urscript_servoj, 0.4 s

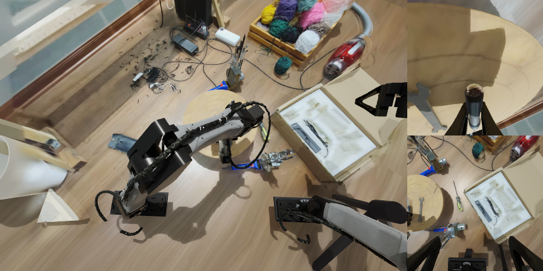R joints -13 76 98 -83 -7 -12, 278 -351 438, 49 1 -87, 2 -100 0, 93. L joints -54 127 97 -65 -17 119, 279 16 149, 19 24 -95, -14 97 22, 19. Camera 77 57 762, 31 3 -95, 3 -100 -2
servoj([-0.2197, 1.3340, 1.7188, -1.4501, -0.1175, -0.2081]) # right
rq_move(0) # right
servoj([-0.9342, 2.2241, 1.6962, -1.1294, -0.3001, 2.0716]) # left
rq_move(202) # left

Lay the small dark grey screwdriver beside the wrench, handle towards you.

servoj([-0.9408, 2.2078, 1.6889, -1.1249, -0.2990, 2.0706]) # left
rq_move(254) # left
